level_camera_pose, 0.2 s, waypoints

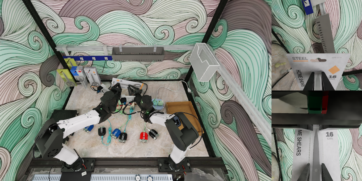R -49 600 529, -57 -18 80, 28 -96 -1, 19. L -125 577 529, 12 2 99, 29 -96 -1, 12. Camera 883, -1 77 64, 100 1 0
R488650382443482580528404499019 L469644382512502599529404499012

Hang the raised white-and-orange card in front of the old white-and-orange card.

R488650382443482580528404499014 L469644382512502599529404499006
